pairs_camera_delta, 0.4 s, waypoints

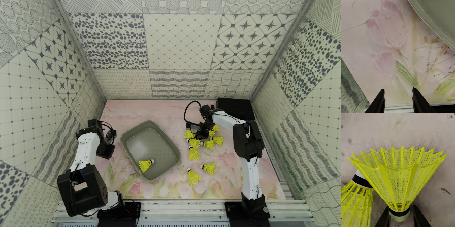R 177 153 991, -32 61 72, 23 -69 68, 31. L -340 221 809, -8 57 81, 96 26 -9, 37. Camera 878, 0 -63 -77

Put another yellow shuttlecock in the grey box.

R: position x=-5 y=+1 z=-2 rotation rx=-0.4 ry=-1.2 rz=+1.0 grip=-1 | L: position x=-16 y=-5 z=+10 rotation rx=+0.0 ry=+0.6 rz=-1.0 grip=+1
